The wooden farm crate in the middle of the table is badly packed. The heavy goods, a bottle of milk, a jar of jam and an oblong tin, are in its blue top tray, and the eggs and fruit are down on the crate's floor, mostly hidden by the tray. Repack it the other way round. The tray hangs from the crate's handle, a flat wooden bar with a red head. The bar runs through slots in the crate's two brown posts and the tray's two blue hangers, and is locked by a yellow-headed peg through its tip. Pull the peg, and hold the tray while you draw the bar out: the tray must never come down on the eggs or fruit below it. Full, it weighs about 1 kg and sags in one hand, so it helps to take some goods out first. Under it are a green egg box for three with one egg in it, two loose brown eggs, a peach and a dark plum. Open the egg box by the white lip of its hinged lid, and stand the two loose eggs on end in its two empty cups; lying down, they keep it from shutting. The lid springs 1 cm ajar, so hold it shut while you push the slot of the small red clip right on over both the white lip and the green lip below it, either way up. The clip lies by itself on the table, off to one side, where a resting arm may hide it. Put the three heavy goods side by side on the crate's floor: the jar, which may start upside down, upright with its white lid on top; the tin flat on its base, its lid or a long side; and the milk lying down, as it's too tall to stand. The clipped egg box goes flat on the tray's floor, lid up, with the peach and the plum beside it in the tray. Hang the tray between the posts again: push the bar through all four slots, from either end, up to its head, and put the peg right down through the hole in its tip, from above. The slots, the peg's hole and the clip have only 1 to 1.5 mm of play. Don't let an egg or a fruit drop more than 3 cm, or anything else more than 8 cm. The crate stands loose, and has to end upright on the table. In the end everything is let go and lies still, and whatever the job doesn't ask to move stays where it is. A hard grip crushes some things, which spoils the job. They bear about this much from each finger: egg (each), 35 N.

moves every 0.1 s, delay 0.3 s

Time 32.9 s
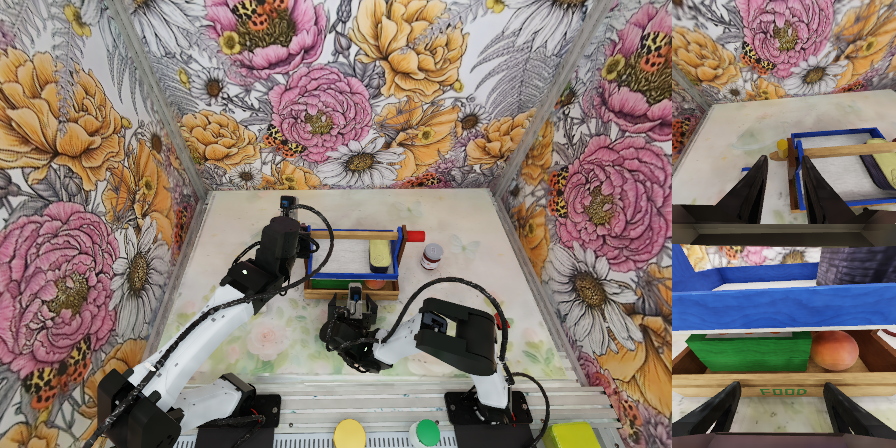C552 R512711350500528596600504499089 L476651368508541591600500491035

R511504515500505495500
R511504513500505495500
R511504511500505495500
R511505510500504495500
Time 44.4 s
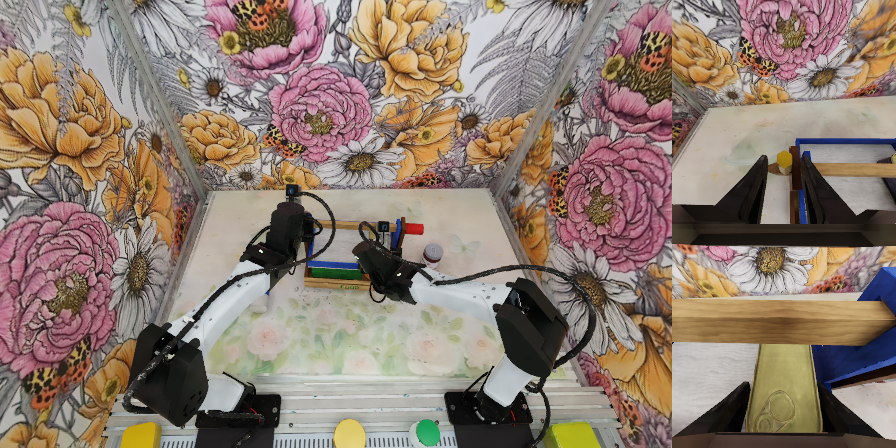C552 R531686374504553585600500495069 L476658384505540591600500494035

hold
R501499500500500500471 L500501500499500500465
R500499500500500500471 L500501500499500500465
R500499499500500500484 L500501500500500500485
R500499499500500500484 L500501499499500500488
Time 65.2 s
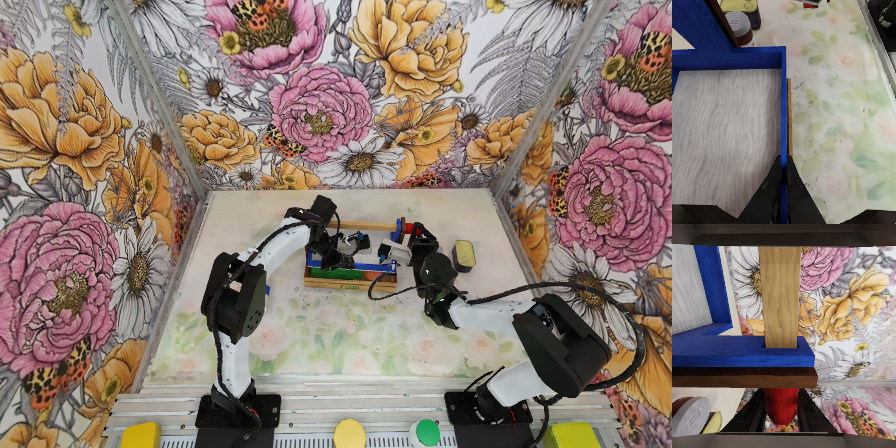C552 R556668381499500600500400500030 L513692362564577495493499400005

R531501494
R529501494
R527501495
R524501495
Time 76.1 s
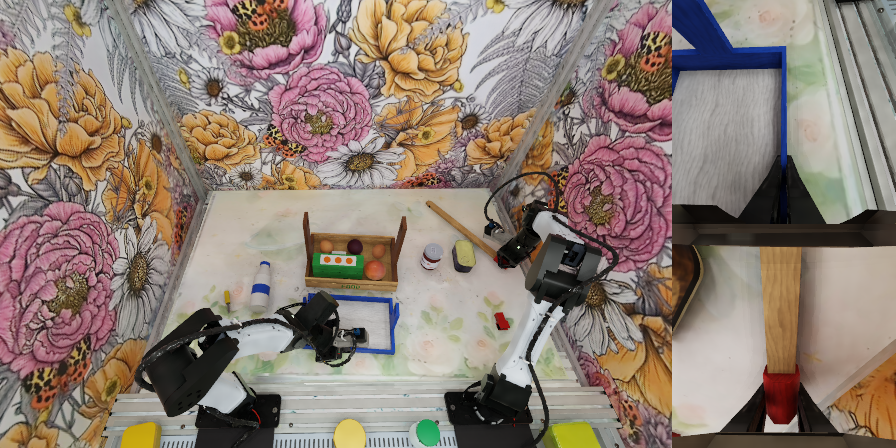C552 R639719382498600506581498559030 L511719312564576496494500400005

R500500498
hold
R499500499
R498500499
R498500499
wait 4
R501500502
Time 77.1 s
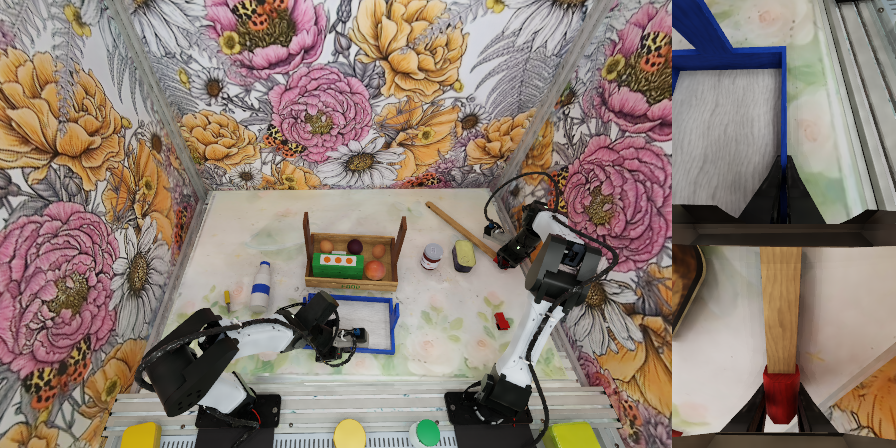C552 R639720381498600505581499559030 L511719312564576496494500400005

R501500502
R501500502501500499521 L500500499500500500522
R501500502501500499521 L500500500500500500522
R501484501501501499535 L499485501500499501540
R501467499501503499517 L497470502499499503540
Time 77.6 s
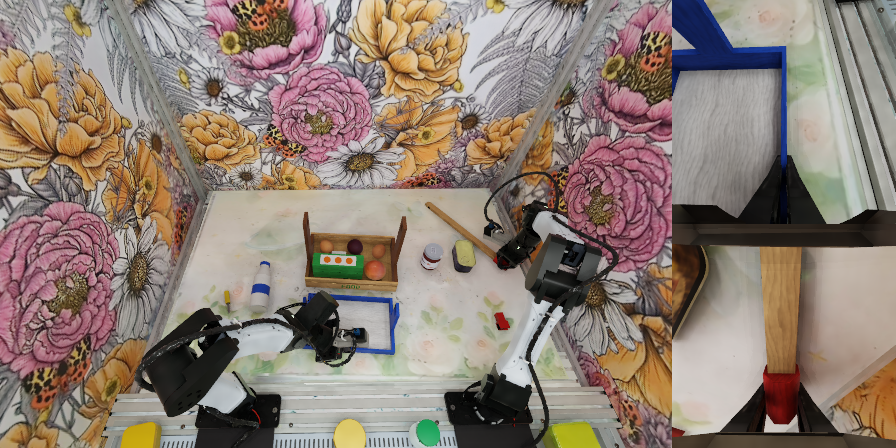C552 R639720381497600504581500559030 L511719312565576497494500400007

R500459494502514500509 L496464507498500507537
R499457488503524500500 L494466512498500511518
R494462478502534500500 L488480516495500517506
R492465472502540499500 L481491518494500522500
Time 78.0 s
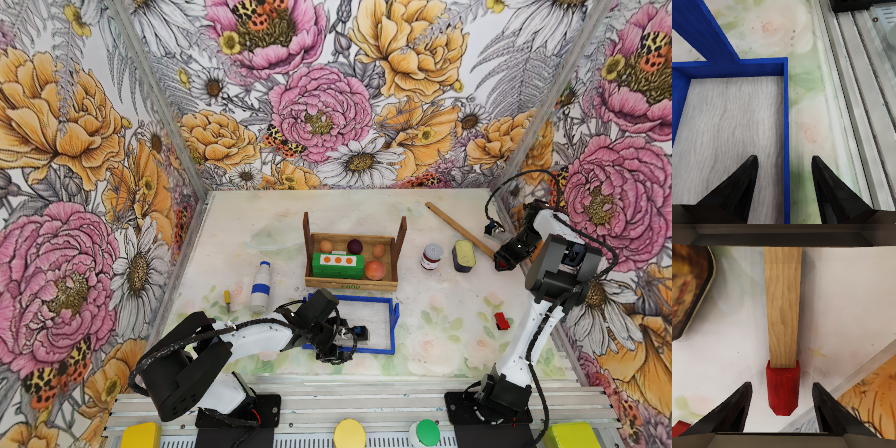C552 R639717381497600503582501557065 L512713314566575498493502400061

R491473467501545500500 L477496525493500525500
R492480467500547500500 L476495529494500526500
R493484467499549499500 L474493533494501526500
R494486467499549498500 L473493534494501526500
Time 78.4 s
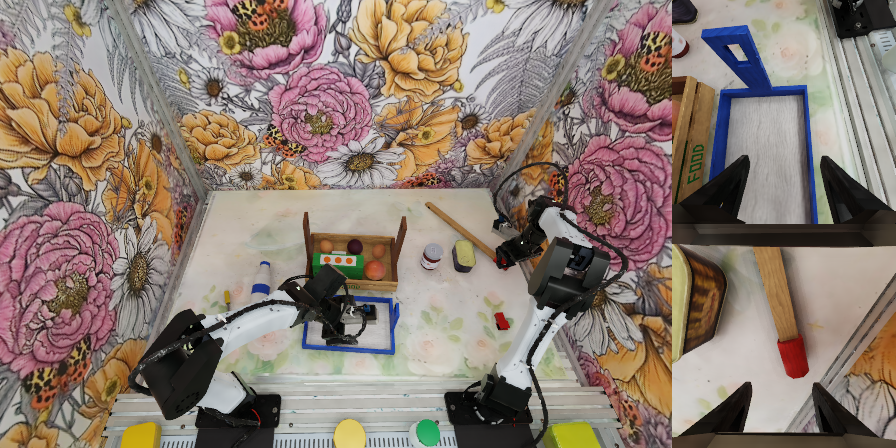C552 R636709375497600503595502531065 L515702322560580497492503400073

R494486467500550498500 L472493535494501527500
R495487467501550497500 L471493535494501528500
R495488468501550496500 L472494535494501528500
R495490469502550495500 L471495535494501528500
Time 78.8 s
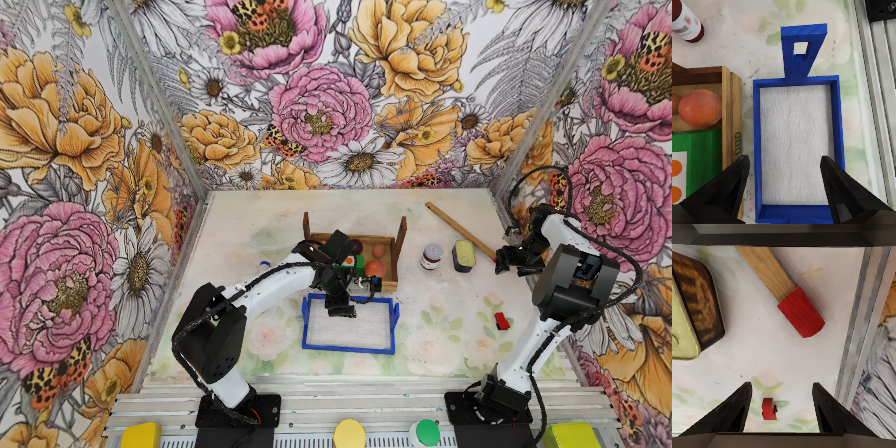C552 R631707364495600499599505487065 L514696338546588497491501400073

R495493469502550495500 L472500534494500527500
R495496468502550495500 L474504532495499527500
R495498469502549495500 L480511525496499524500
R495501469502549494500 L486516519497498522500
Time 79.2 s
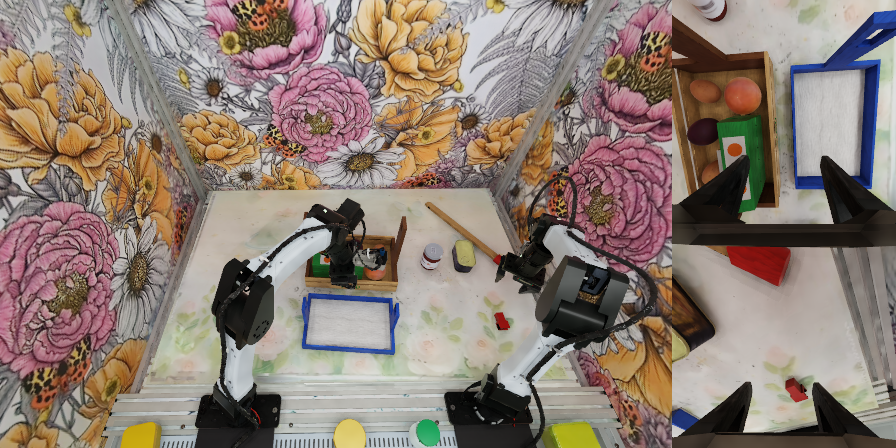C552 R627706353494600497583503444065 L513691356531595498490501400073

R496502472502547494500 L490520511497497519500
R497503474502544494500 L494522509498496516500
R500502480503538494500 L493519502497496514500
R502502483503532493500 L493515497497496512500
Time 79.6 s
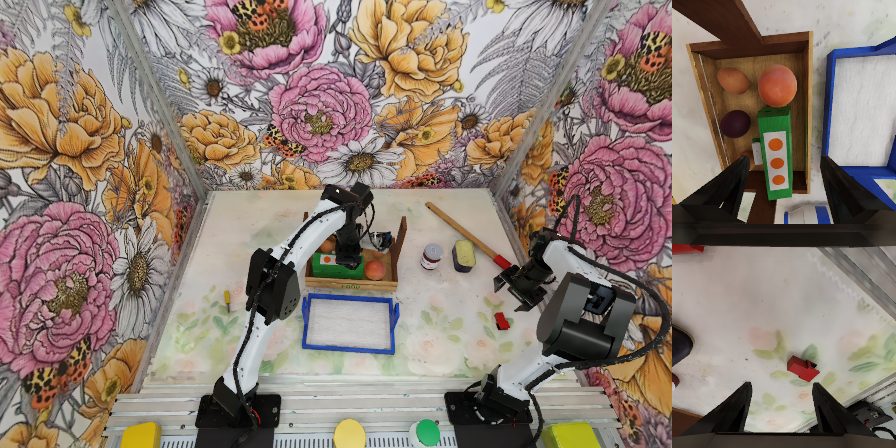C552 R623706344494600497554501416065 L514692369519598501491503400073

R504500488503524493500 L490509493497497511500
R505499492503518494500 L487506491496497509500
R507499496503512494500 L487505490496497509500
R507499497502507494500 L487505490496497508500
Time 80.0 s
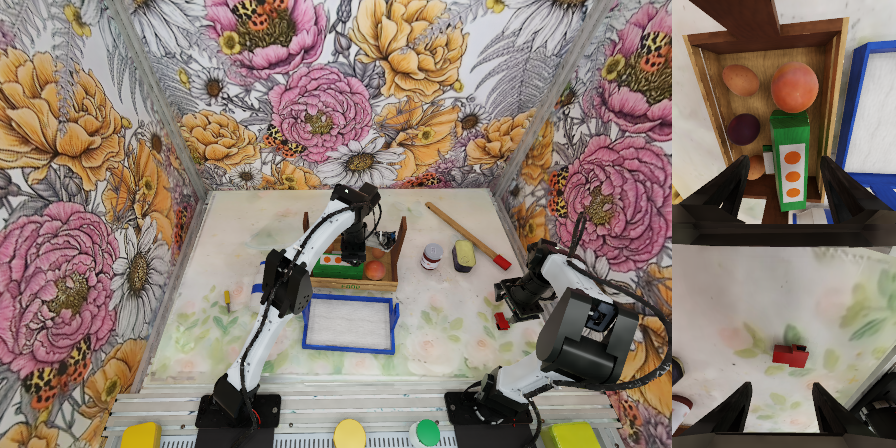C552 R619708335495600497517498401065 L516697375512599504491505400073

R507499497502504494500 L487505491496497508500
R507498497502503494500 L488505491496497508500
R507498497502502495500 L489505491496498507500
R507498497502502495500 L492504493497499505500
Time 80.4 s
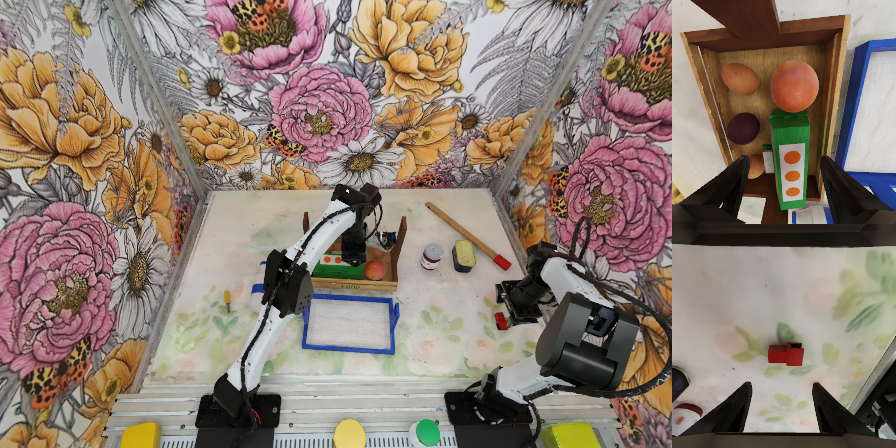C552 R619708334495600498507499400065 L516697375511599504492505400073

R506498498502501495500 L495503495498499503500
R505499499501501497500 L498502497
R503500500 L499502498
L499502498
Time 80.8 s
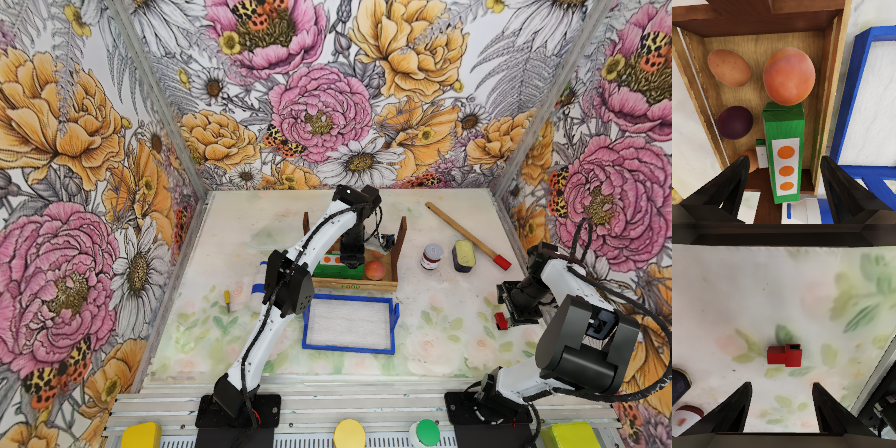C552 R620708334498600500505500400065 L513698374505600502494502400073

L500502499
hold
L501497501
L501497501
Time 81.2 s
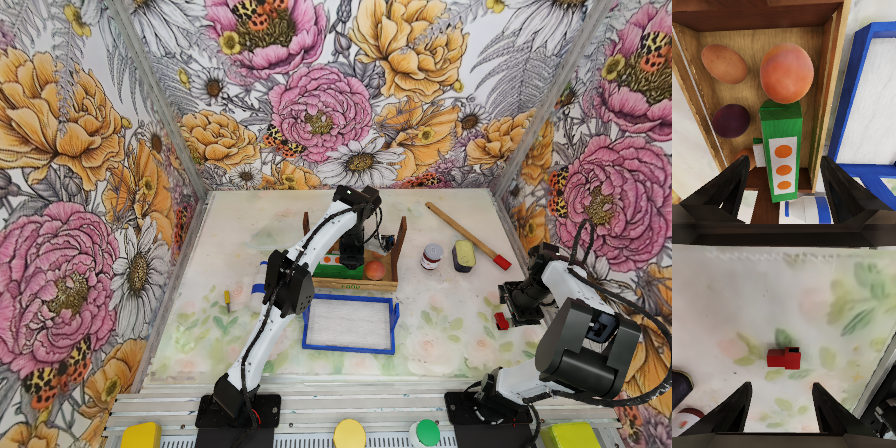C552 R621708334500600500504500400065 L513698373504600501494501400073

L502498501
L502497502
L501497501
L501497501
R500509500 L504505504
R500518500 L506513507
R500525500 L506521507
R500527500 L505529506
R502522503 L503534504
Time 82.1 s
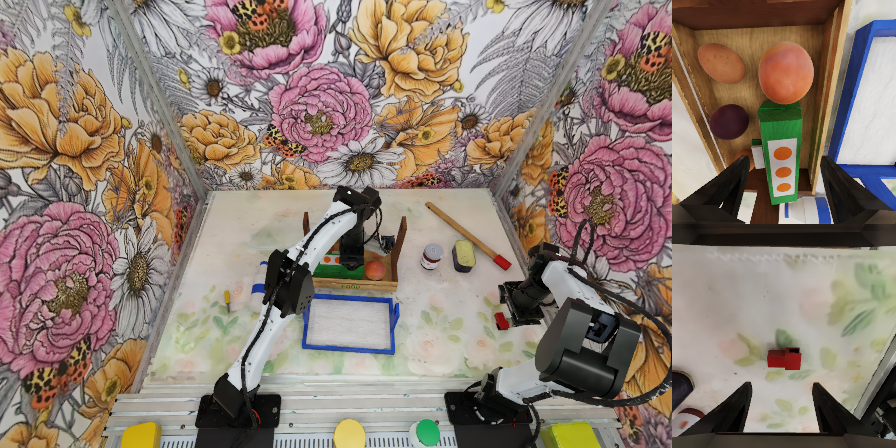C552 R621708334500600501504501400065 L513699373504600500494501400073

R502518504 L503531504
R502515505 L504523505
R501513504 L504518505
R501510503 L504513505
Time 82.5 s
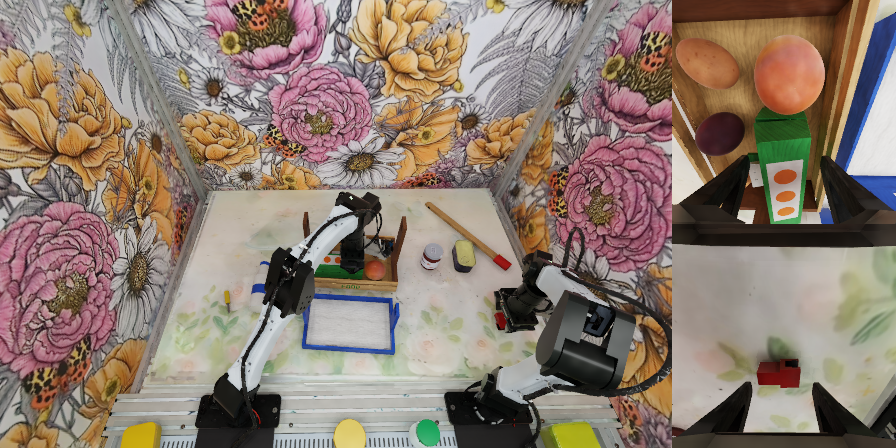C552 R621716333499600499503499400065 L513707374503600499494500400073

R500508502 L503509504
R500505501 L503504504
R499504500 L502502503
R499503499 L502499502
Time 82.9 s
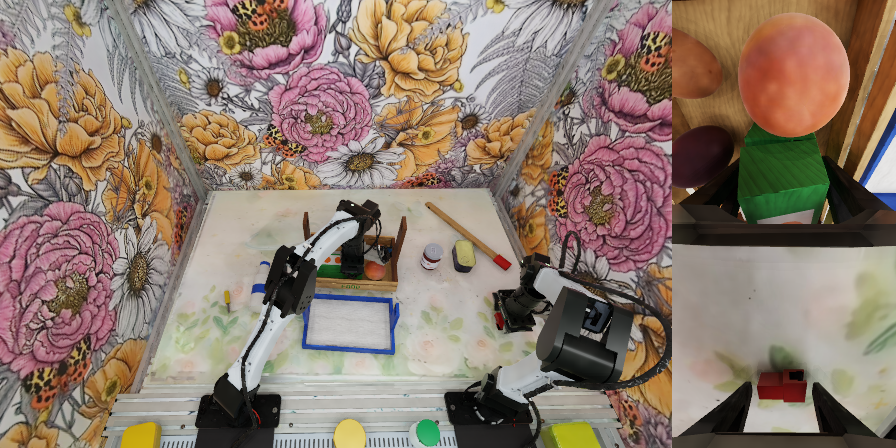C552 R621719334500600500503500400065 L514714374503600499494499400073

R499503499
R499503498
R498503498
R499502499
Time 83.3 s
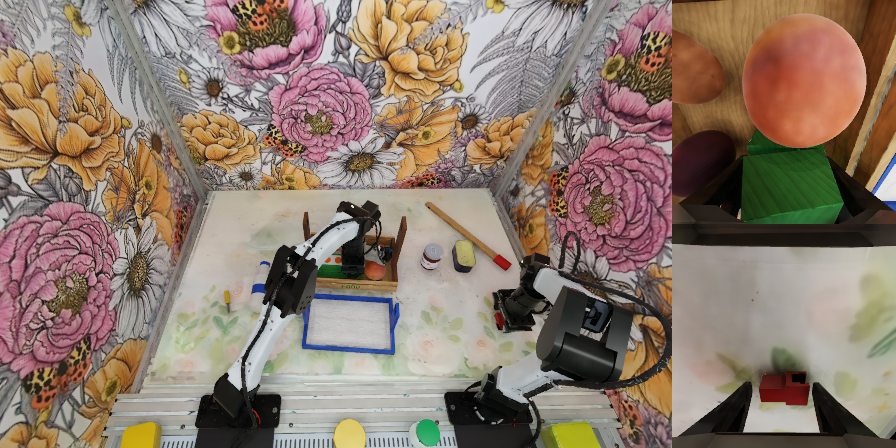C552 R621720334500600501503501400065 L514715375504600501494501400073

hold
L500498500
L500498500
L500498500
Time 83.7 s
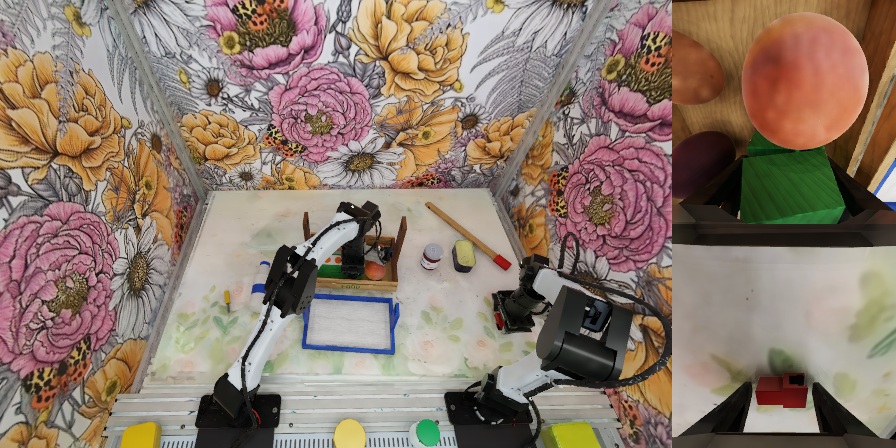C552 R621720333500600500503500400065 L514715375504600500494501400073

L500497500
L500496500
L501496501
L501496501
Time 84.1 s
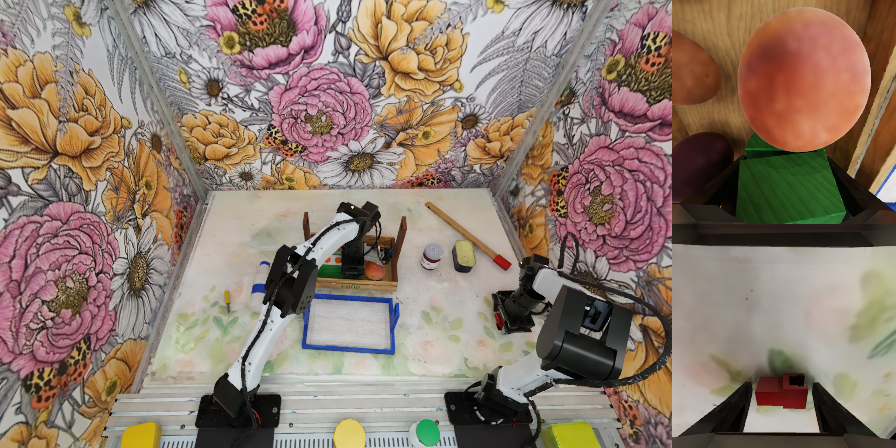C552 R621720333500600500503500400065 L514716375504600500494500400073

R500500501500499500492 L501496501500500499492
R500500501500499500492 L500497501500500499492
R500500501500499500484 L500496501501500499484
R500499501500500500484 L500497501501500500484
R500499501500500500487 L500498500501500500484
R500499501500500500493 L499499501500500500484
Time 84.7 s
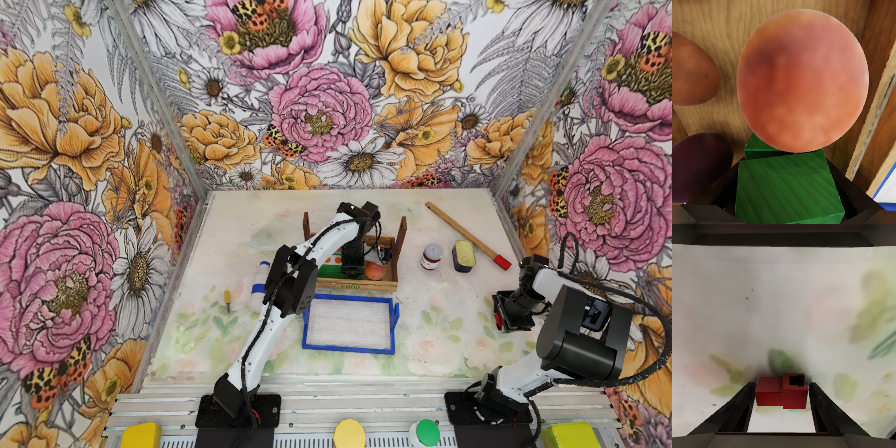C552 R621721333500600500504500400056 L514716375504600500494500400063

R500499501500500500494 L499499501500500500492
R500499501500500500494 L499499501500500501492
R500499501500500500504 L500499500500500501492
hold
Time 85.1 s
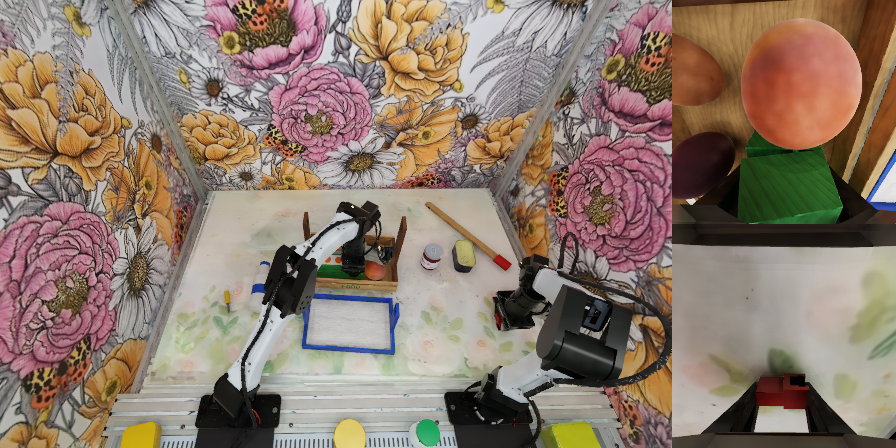C552 R621721333500600500504500400047 L515715375505600500494500400058

hold
hold
hold
L498503500
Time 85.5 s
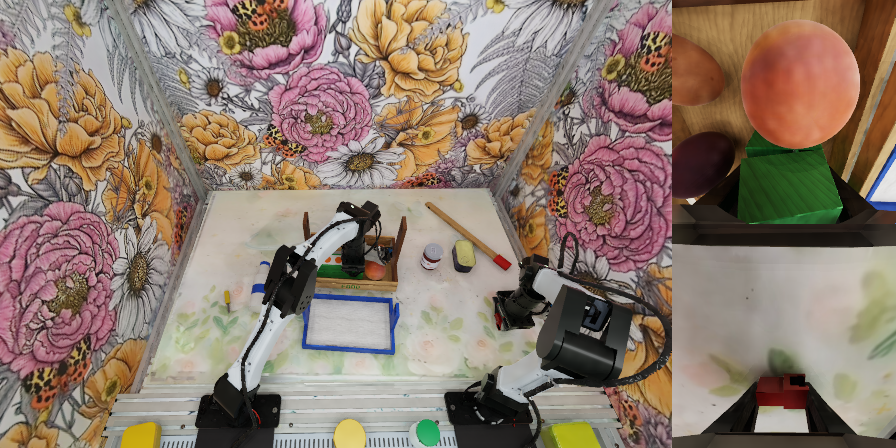C552 R621721333500600500504500400047 L515715375505600500494500400058

L498504500
L499504500
L499504499
L500504499
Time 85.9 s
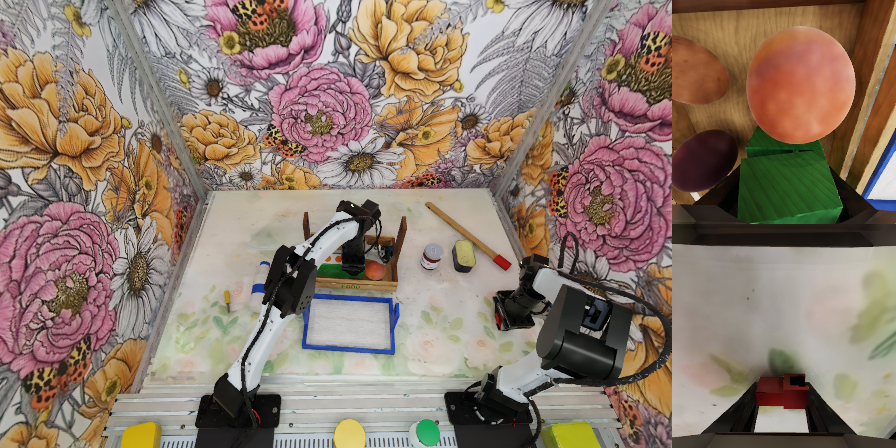C552 R621721333500600500504500400047 L515714375505600500494501400058

L499504499
L500503499
L499503499
R500494500 L500491497
R500487500501499499500 L500478494
R501486501501493499500 L500466492
R501487502500487499500 L501459491
R502491503500479499500 L500461487500497500490
R503494504500474499500 L498465484498494501490
R504497503499471499500 L496475481497485502490
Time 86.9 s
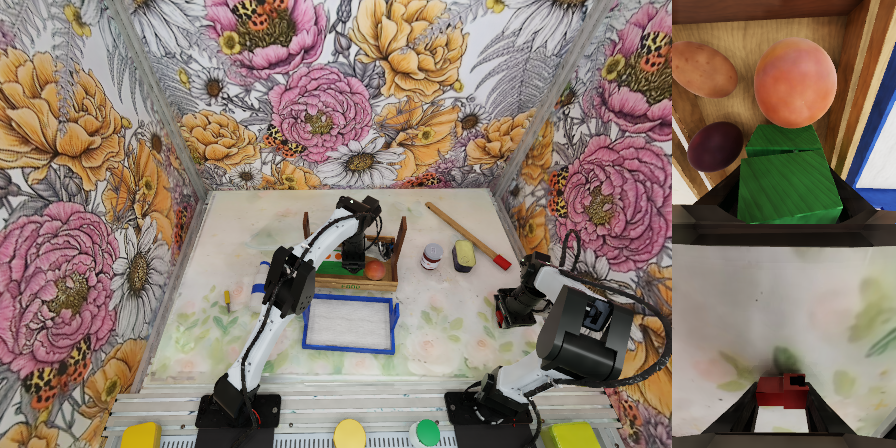C552 R622718334500600500507500400047 L515708375506600501494501400058

R504499503499469499500 L496475482498477500490
R504500504498468500500 L496481482499470500490
R504501504498468500500 L496478482500467500490
R504500505499468499500 L498473484502464498490
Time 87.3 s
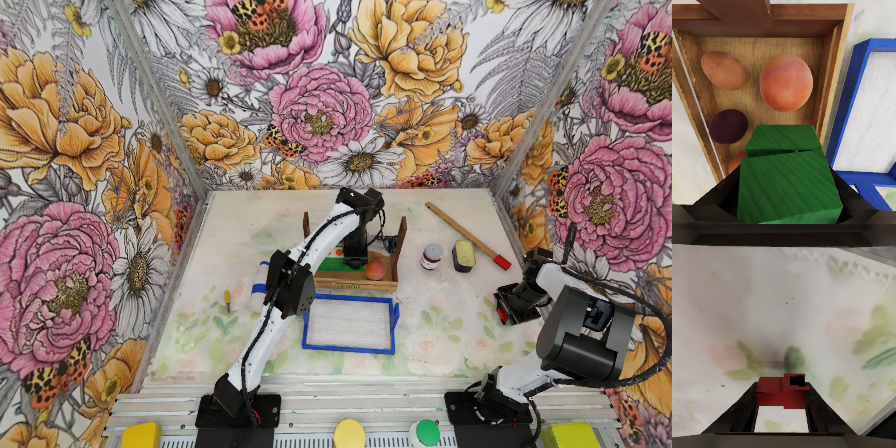C552 R622716336501600501526501403047 L515700372505600501498501400058

R504500504499468499500 L499472484503463497490
R504500504499468499500 L497475483502462497490
R504500505499468499500 L498476485502461497490
R504501505499468499500 L501481489502460497490
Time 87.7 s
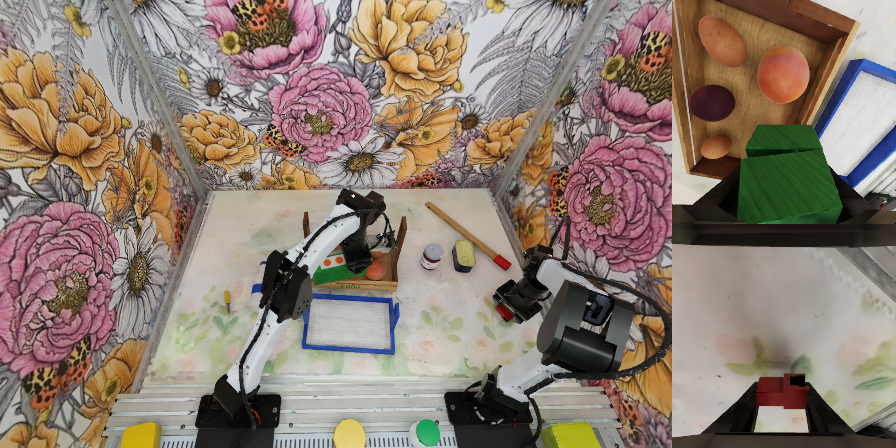C552 R623716338500600500556500417047 L514697366503600498531498405058

R504501504499468499500 L503485491501460497490
R505501505499468499500 L502489492500459498490
R505500505499468499500 L501490492499459499490
R505500505499468499500 L498492490499459499490
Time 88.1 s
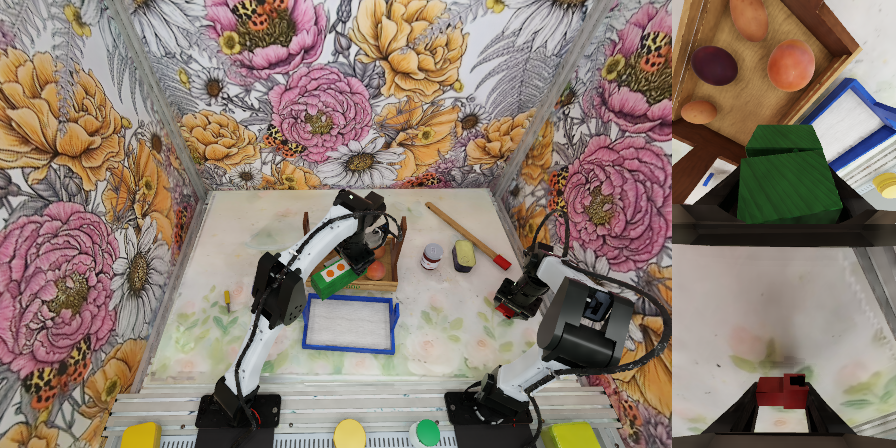C552 R624716340500600501575500434047 L513692362504600499558497419058

R505500504499468499500 L496493487500460499490
R505501504498468499500 L493494484500460499490
R505501503498469499500 L494493486501460498490
R505501503498469499500 L494494488502459497490
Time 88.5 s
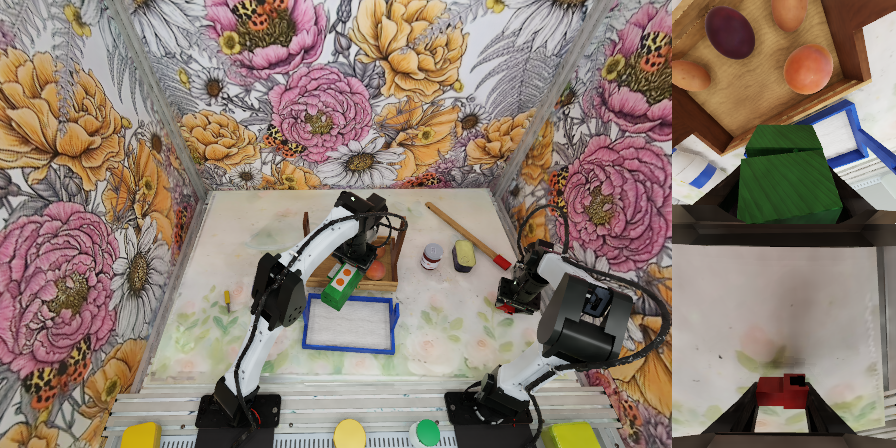C552 R626716342500600501593500463047 L513692359503600499587497451058

R505501503498469499500 L494496488503459497490
R506500503498468499500 L494498488502459497490
R506501503498468499500 L495499488502460497490
R505503501498471499500 L496499488503460496490
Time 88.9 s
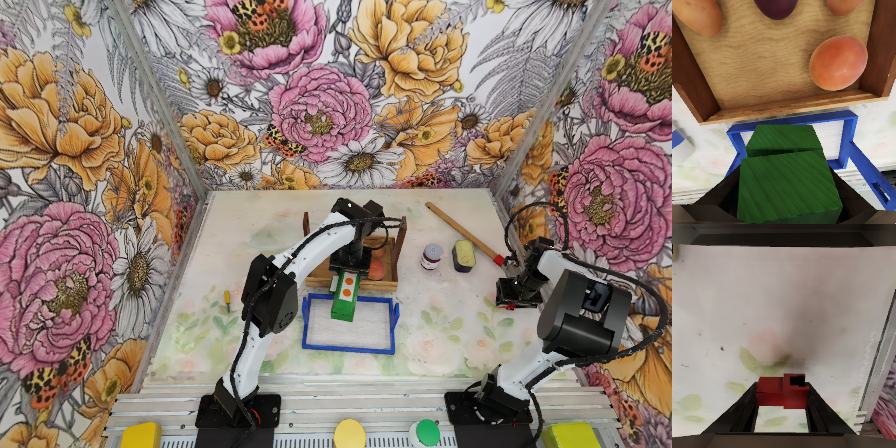C552 R627716345501600501600500492047 L510693354501600498599498486058

R504505500498475499500 L495500487502460496490
R504508499498482499500 L494500487502460496490
R504509499499488499500 L495500488502459496490
R504509500500493499500 L494502488502459496490
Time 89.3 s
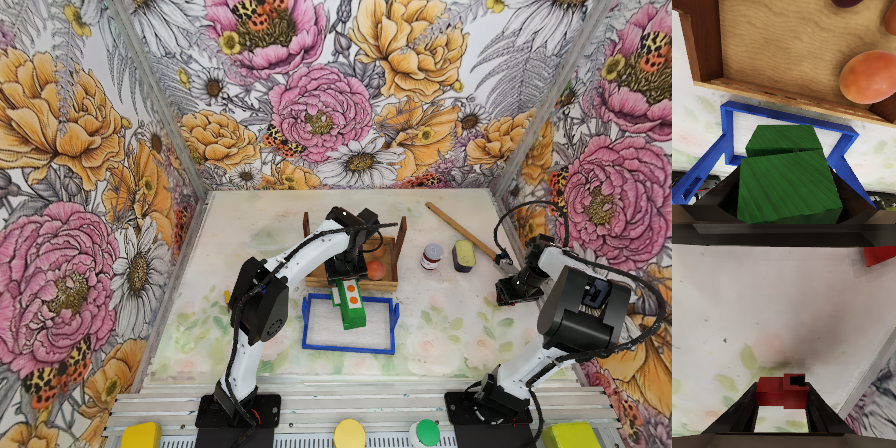C552 R628716347501600501598499521047 L507696350501600499597499523058

R503510499500496499500 L494503488502460496490
R502510497 L494504489502460497490
R501510495 L494505490502460498490
R500509493 L494507491502462499490
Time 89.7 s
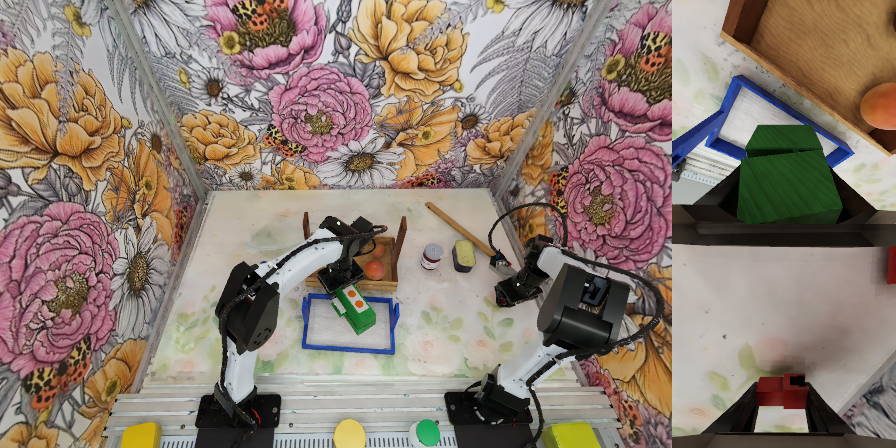C552 R628717347501600501595499532047 L503698345502600500582499558058

R500508492 L493509491501464501490
R499508492497500501500 L492510492501469501490
R499508491497500501500 L492510494501473502490
R499507492497500501500 L494507495501480501490
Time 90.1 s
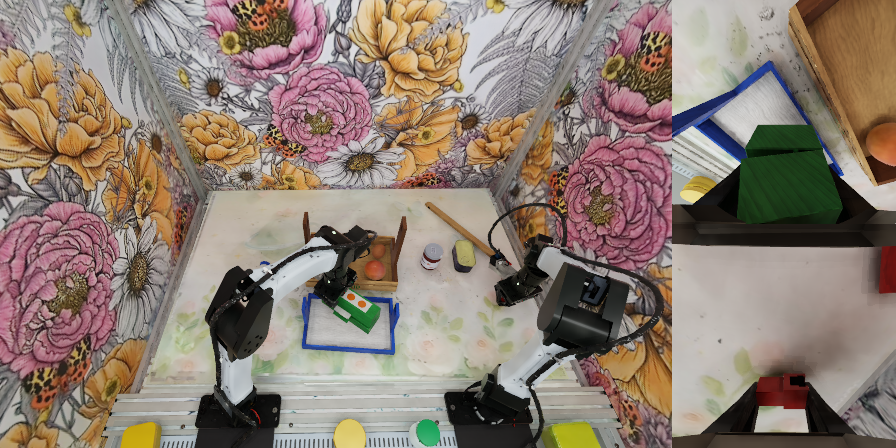C552 R629718349501600502594498533047 L500701342500600500556500583058

R499505494 L496504497502485501490
R500502498 L498501498502491499490
L499499498501495499490
L500497498501497499490
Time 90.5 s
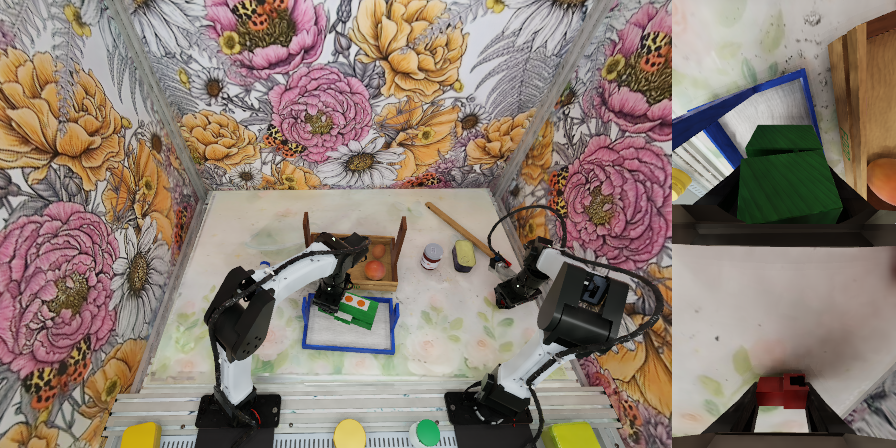C552 R629719347501600501594499533047 L498705340496600499536502593058

L501496498
L501496498
L501496498
L501497498
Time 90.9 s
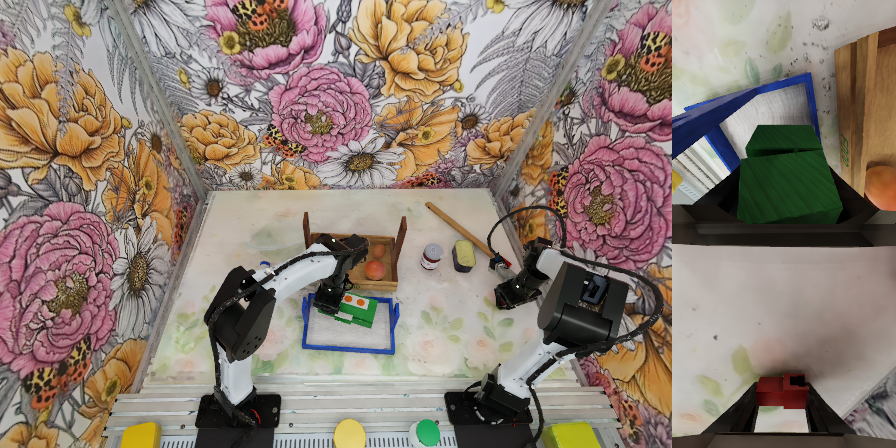C552 R629720347501600500594499533047 L497706340495600500529502596058

L501498498
L500500498
L500501498
hold
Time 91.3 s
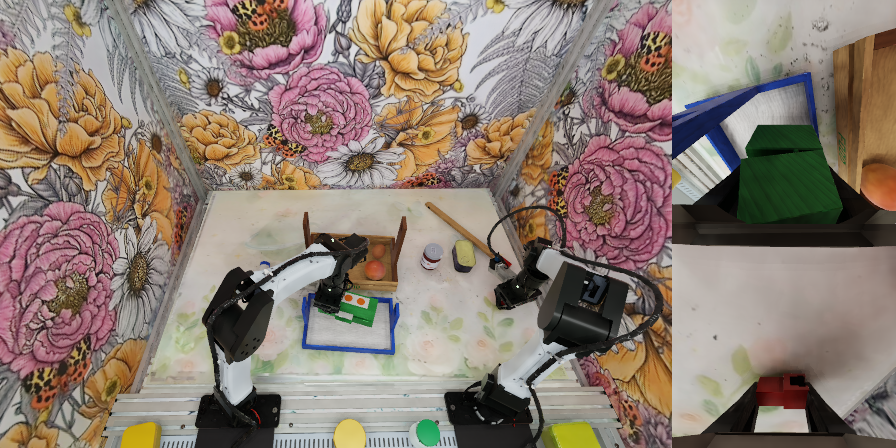C552 R629720347501600500594500533047 L497705340496600501528500596058

hold
hold
hold
L500509500
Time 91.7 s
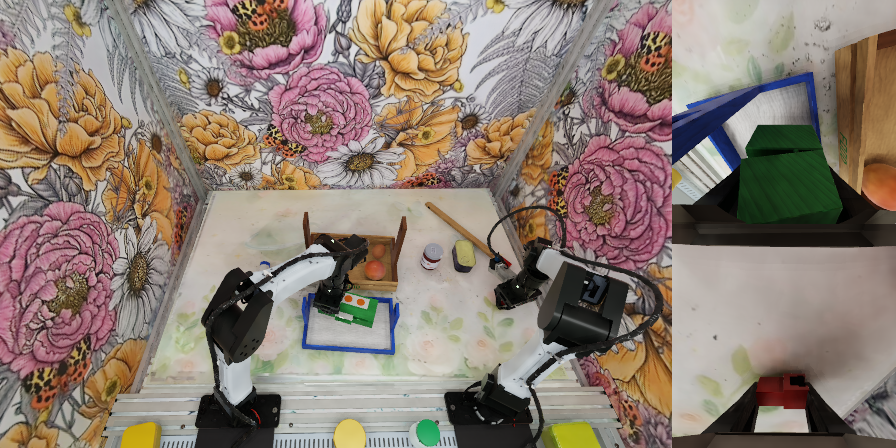C552 R629720347501600500594500533047 L497705340496600501528501596058

L500518500
L501525500
L502528501
R500500500500500500516 L504525503
R500500500500500500516 L504523503
R497484500500498499505 L504518503
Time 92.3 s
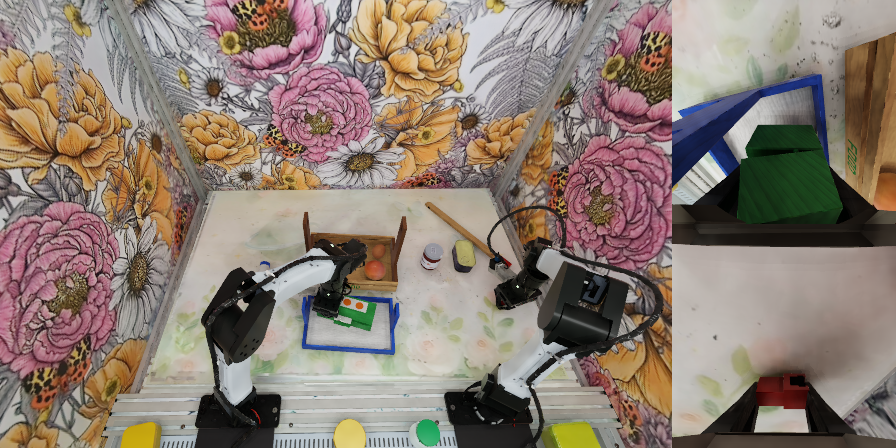C552 R629720347501600500594500533047 L496709339496600501528501596058

R494468500500496498495 L503514502
R483459502501489495500 L501512500498500501514
R474453507504482492500 L500511499498500501508
R462458508504477490500 L499501499497500502511
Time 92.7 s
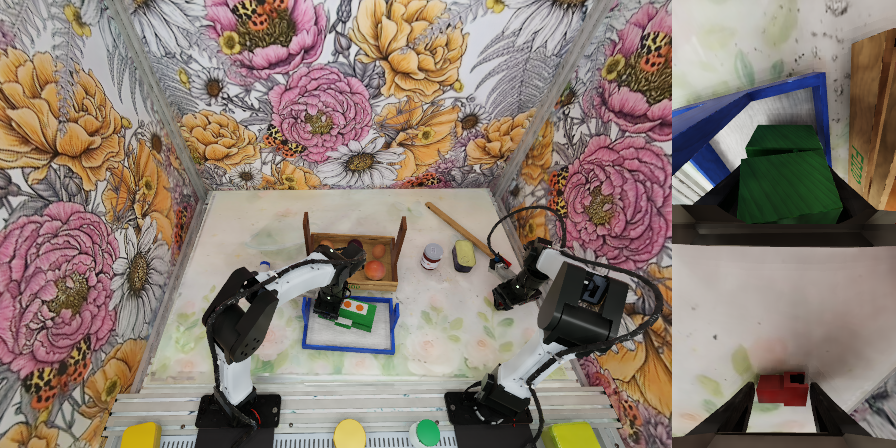C552 R629720346501600500594500533060 L497713339497600502528499596058

R455467506503476490500 L498492497497500502500
R448476505502475490500 L497477497497500502500
R442481504502474489500 L498463498498501502500
R439483503502474490500 L496455496502505502492
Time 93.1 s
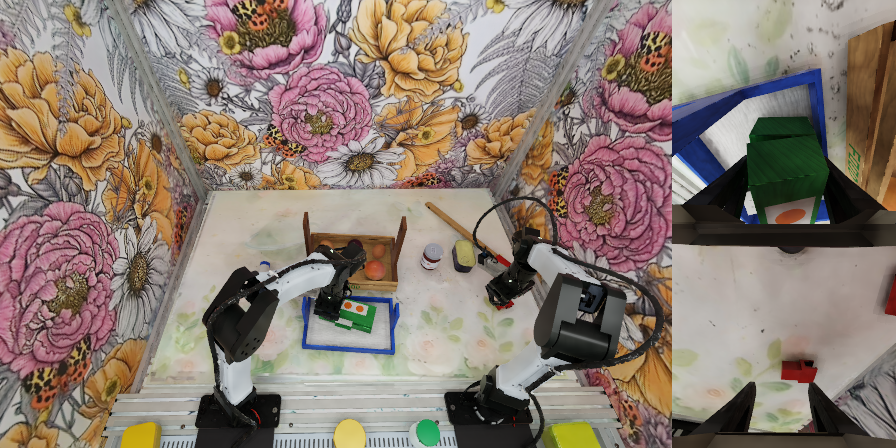C552 R619710347507600501586494550057 L498713340498600503528497596069

R439484503502475490500 L492452493506510502492
R441483504503476490500 L489460489511516505495
R442481508504476490500 L490468490516521508500
R441479513505476491500 L492481493520524511500
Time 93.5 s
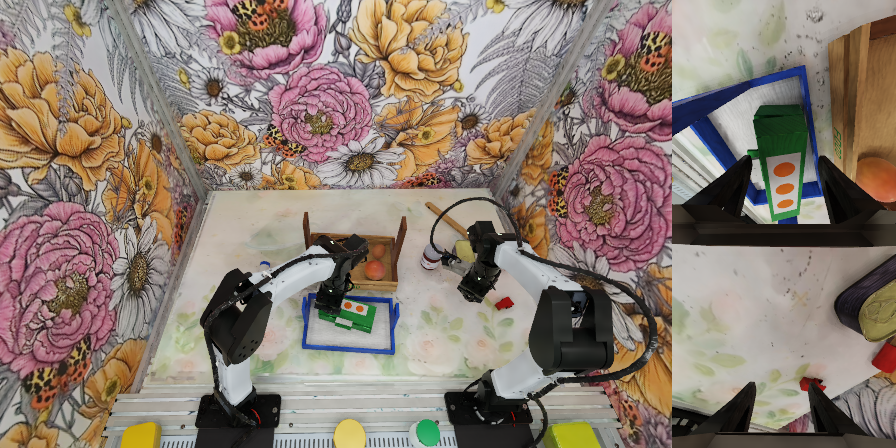C552 R598706349514599505564487576057 L499703340500600505529496595065

R441481515505476491500 L493491494522524513500
R442484515504476491500 L495497499525524513500
R443485515503475491500 L499496504527523512500
R443485518503474491500 L501494507529523511500
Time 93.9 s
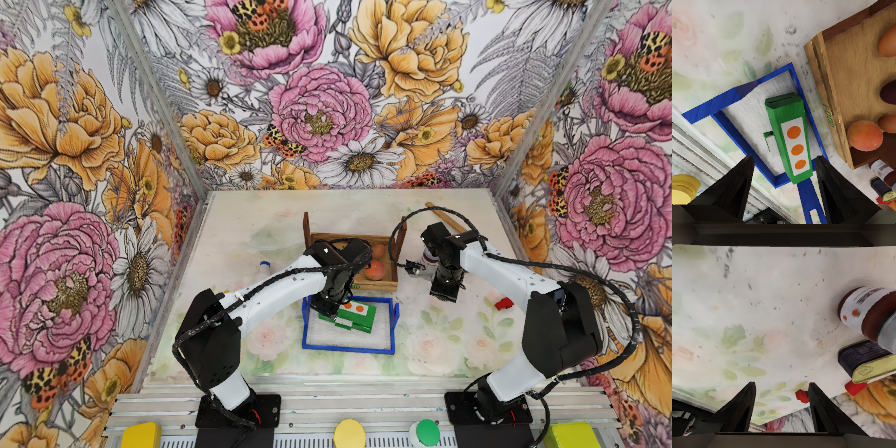C552 R577702350521597511536482592057 L498693335499598520548483586063

R443485521502473491500 L503492509530523511500
R445485525501471491500 L504491509530523511500
R447485528501471491500 L505491509530523511500
R455485535499470491500 L506491510530523511500
